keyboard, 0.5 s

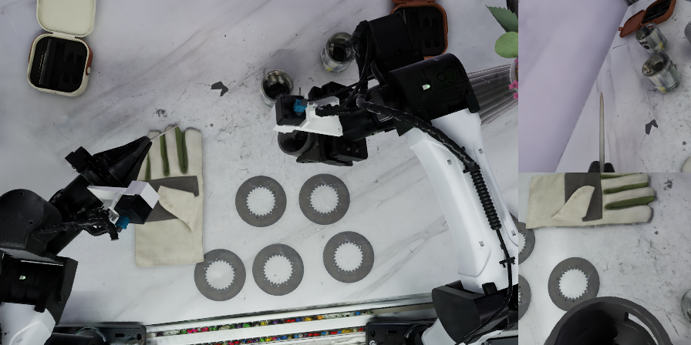R 80 682 84, -62 76 -18, -6 18 98, 57. L -156 660 70, 67 22 70, 42 67 -61, 2. Camera 865, 2 100 5, 100 -2 0

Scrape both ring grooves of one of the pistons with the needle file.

R> d55 r31 s8 k8 e13 j15 x40 L> d112 f33 w22 i19 e32 l5 x2
